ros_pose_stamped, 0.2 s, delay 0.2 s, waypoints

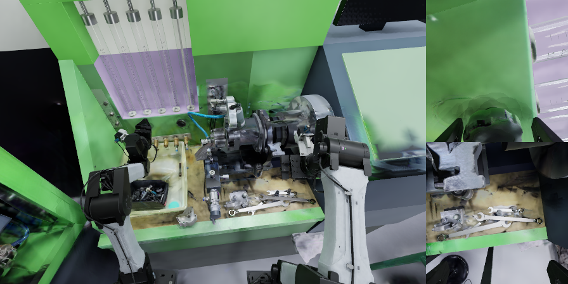R 276 -279 306, 44 -1 -90, 0 -100 0, 95. L 573 315 218, 99 12 -1, 4 -24 97, 67. Camera -60 -31 830, 66 4 -75, 2 -100 -3
right_pose: {position: {x: 0.2760, y: -0.2792, z: 0.3057}, orientation: {x: 0.975, y: -0.001, z: 0.223, w: 0.002}}
right_gripper: {position: 0.0946}
left_pose: {position: {x: 0.5731, y: 0.3154, z: 0.2180}, orientation: {x: 0.533, y: 0.469, z: 0.580, w: 0.399}}
left_gripper: {position: 0.0669}

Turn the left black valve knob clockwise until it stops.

left_pose: {position: {x: 0.5731, y: 0.3157, z: 0.2146}, orientation: {x: 0.336, y: 0.627, z: 0.401, w: 0.577}}
left_gripper: {position: 0.0580}
